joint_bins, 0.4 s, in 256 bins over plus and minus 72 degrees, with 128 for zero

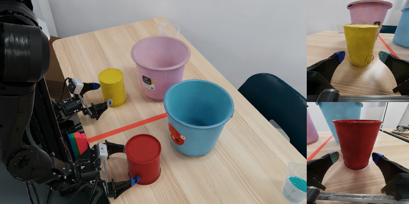R joints -19 9 -25 43 33 -13 70, 186 -180 47, 99 -16 -5, -16 -99 0, 93. L joints 18 -1 18 42 -23 15 -71, 194 138 51, 99 15 -1, 15 -99 1, 93. Camera 54 -620 746, 29 65 -70, 92 -40 0

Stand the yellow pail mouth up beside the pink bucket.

134 127 128 120 128 130 129 255 123 128 128 123 128 127 129 255
